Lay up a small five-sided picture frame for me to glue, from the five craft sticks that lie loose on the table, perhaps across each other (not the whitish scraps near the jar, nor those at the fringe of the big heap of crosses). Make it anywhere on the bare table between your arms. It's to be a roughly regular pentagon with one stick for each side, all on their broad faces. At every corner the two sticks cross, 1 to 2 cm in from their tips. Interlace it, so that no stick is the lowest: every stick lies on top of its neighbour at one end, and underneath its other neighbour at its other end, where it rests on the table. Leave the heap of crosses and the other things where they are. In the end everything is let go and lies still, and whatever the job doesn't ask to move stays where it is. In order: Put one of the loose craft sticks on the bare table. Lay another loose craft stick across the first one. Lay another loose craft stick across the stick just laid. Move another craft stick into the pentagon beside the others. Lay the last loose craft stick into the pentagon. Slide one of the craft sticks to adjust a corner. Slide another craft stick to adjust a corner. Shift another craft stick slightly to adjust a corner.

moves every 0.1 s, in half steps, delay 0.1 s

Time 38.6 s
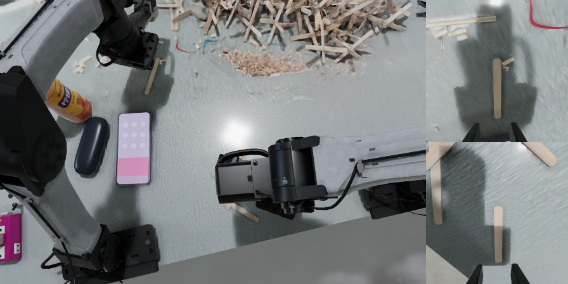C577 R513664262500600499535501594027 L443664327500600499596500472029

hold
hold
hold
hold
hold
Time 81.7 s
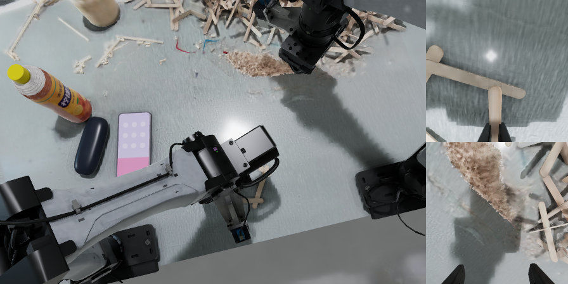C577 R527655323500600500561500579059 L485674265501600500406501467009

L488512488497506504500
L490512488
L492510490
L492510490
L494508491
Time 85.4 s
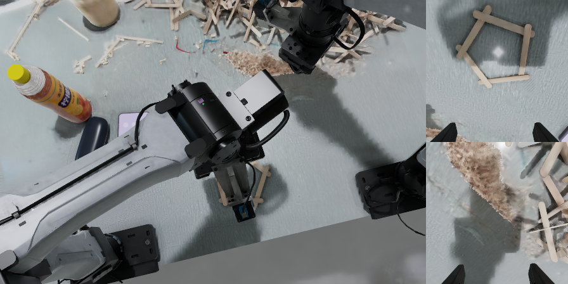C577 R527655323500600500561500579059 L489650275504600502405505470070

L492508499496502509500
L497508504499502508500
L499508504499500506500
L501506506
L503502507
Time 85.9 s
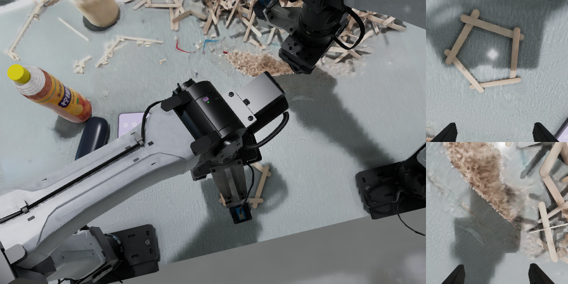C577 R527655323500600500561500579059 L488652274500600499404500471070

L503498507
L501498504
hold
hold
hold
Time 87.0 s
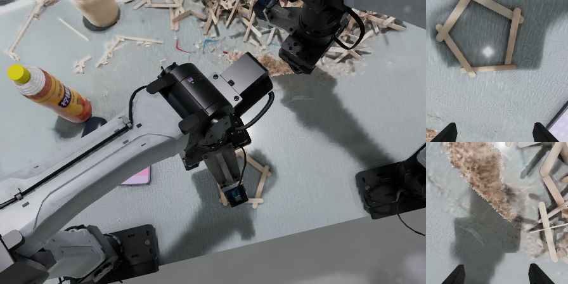C577 R527655323500600500561500579059 L483651279499600499408499460070

L422490526500450500500
L422494524500450500500
L424498524500450498496
L424500524502450498500
R488498477500490500500 L426500527502450498500
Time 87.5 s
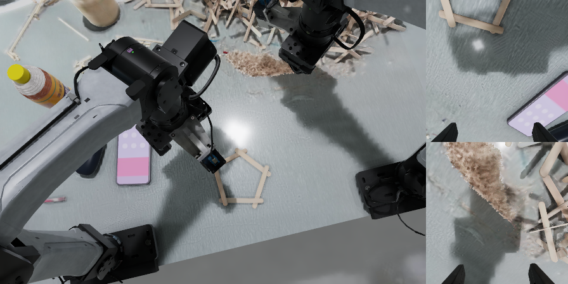C577 R527655323500600500561500579059 L466650288498600498428498430068

R476494457500482500500 L429500530502450498500
R463492434500472500494 L436502529504454499500
R457492417500464500494 L442504526504458499500
R466494422498468498500 L454506520504466499500
R467500425498466498495 L453508522502464498500
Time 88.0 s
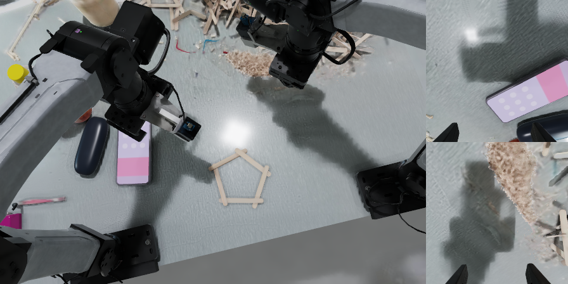C577 R521653316499600501551499586054 L453650294498600498450497413066

R467502425499464496495 L449512525502462498500
R472504434498468498500 L457514523502466498500
R468506433498464498495 L454520526502464498495
R466510433498462498495 L452522530502462498495
R471510446498466498500 L459520525502468498500
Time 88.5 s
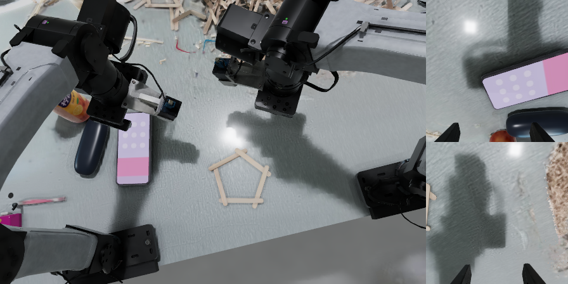C577 R512653301499600501528499596047 L442652299499600498473498404063

R464514444498462498495 L463520526502470498500
R453518444500458498495 L469518525504472499500
R461516458500468498500 L480514521504478499500
R449518456500462500495 L489508516504486499500
R445516457500458500495 L500504512504492499500
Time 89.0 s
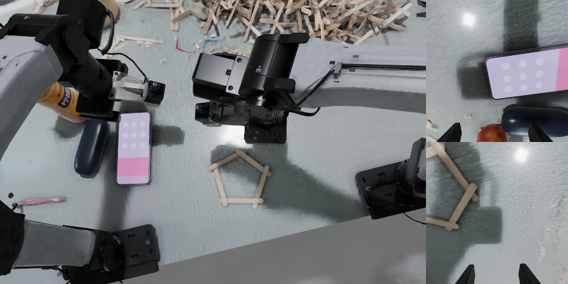C577 R506654290500600500506500600042 L434655302499600497489497401062

R434522453500450500493 L502502509504496499500
R434526449500448500495 L502502509
R452522465500460500500 L502500509
R460522476500466500495 L503500507
R463522481500468500495 L501500504
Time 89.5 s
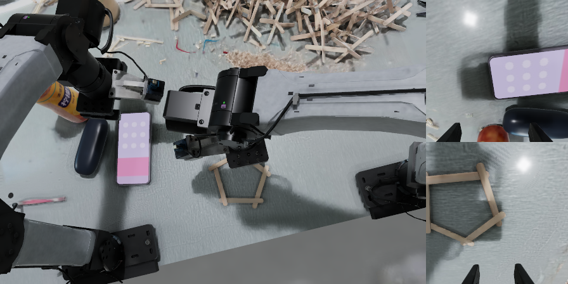C577 R496657281501600500479500598032 L434655303499600499491498400062

R461524480500468500500
R465524479500470500500
R472518485502478500500
R476516487502480500500
R478516490500482500500
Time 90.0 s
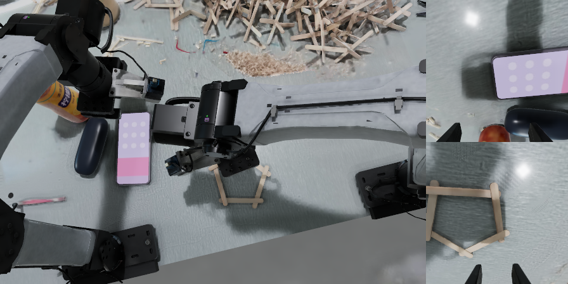C577 R491660279500600500465500594029 L434655304499600499492499400062

R476520489500482500500
R476522489500482500500
R476522487500482500500
R480518488500486500500
R485514491500490500500
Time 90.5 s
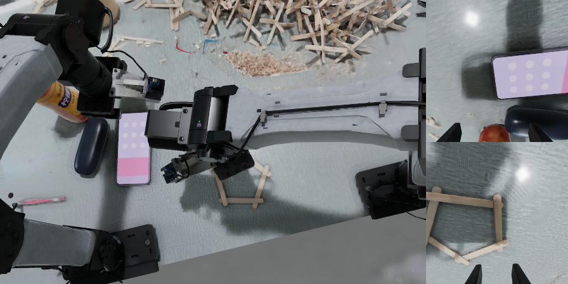C577 R489661278500600500458500591029 L434655304499600499492499400062

R489512494500492498500
R491512494500494498500
R491512494
R493512495
R495510495
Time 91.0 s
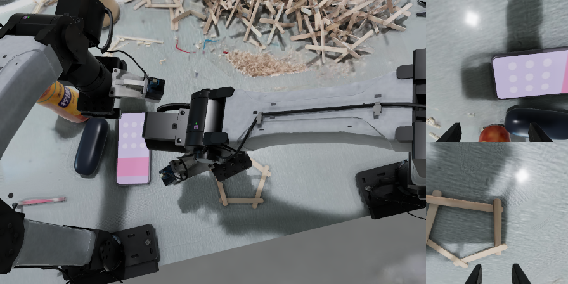C577 R488662277499600500456500590029 L434655304499600499492499400062

R496506497
hold
hold
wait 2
R499522504
R499538506
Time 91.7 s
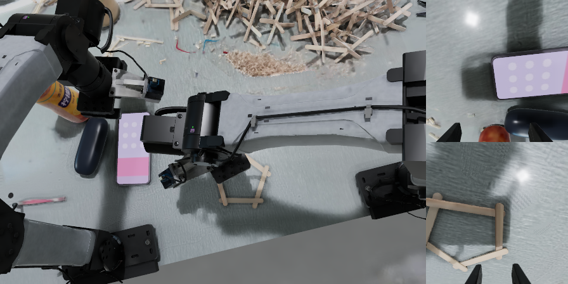C577 R487663277500600500454500589029 L434655304499600499492499400062

R500550508
R507554507
R509542508
R507534505
R507530505
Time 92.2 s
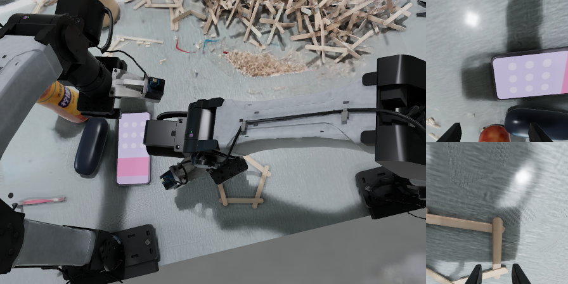C577 R485670277500600500453500588029 L434655304499600499492499400062

R509530506
R513532505
R515530505
R515530505
R513526505
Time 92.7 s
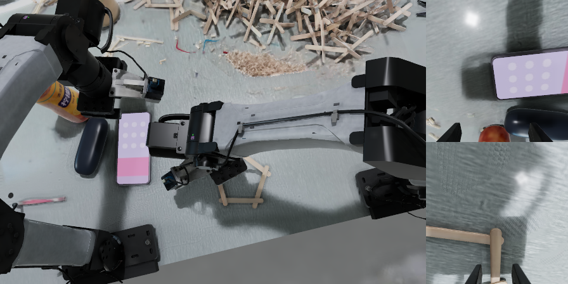C577 R485674277499600500453499588029 L434655304499600499492499400062

R513520505
R513516505
R515512505
R517512505
R517512505
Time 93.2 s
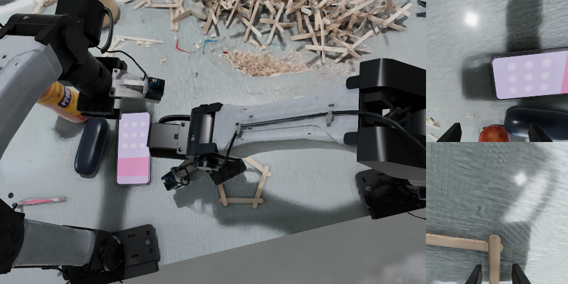C577 R484675277498600500453499588029 L434655304499600499492499400062

R515510505
R509506504
R506502503
hold
hold
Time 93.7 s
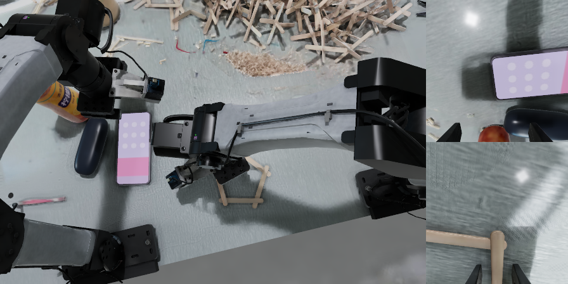C577 R487676277500600500454500589029 L434655304499600499492499400062

hold
R500498500500500500484
R500496500500500500484
R500496500500500500484
R500494500500500500493
R500492500
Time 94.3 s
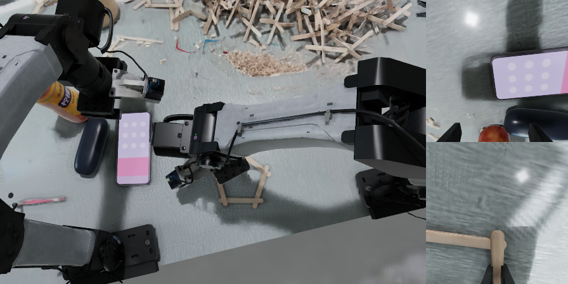C577 R487676277500600500454500589009 L434655304499600499492499400062

R500488500
R500488500500500502500
R500488500
R500488500499500504500
R498488500499500506500
R498488500
R498488500
R496488499
R494488499
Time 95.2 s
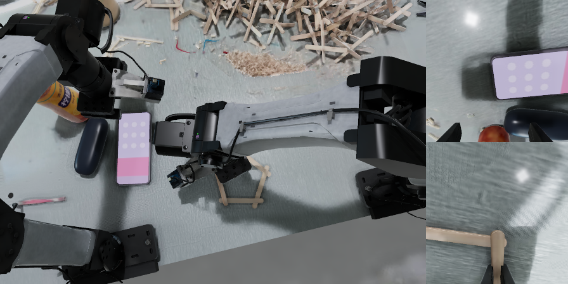C577 R487676278500600500454500589009 L434655304499600499492499400062

R494490499
R496496499
hold
hold
hold
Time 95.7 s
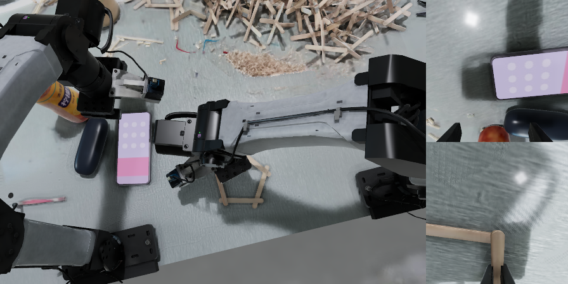C577 R487675278498600500454499589009 L434655304499600499492499400062

hold
R499500494498494500500
R500500488498486498500
R501502486500482498500
R503502486500482498500
R502502488500486498500
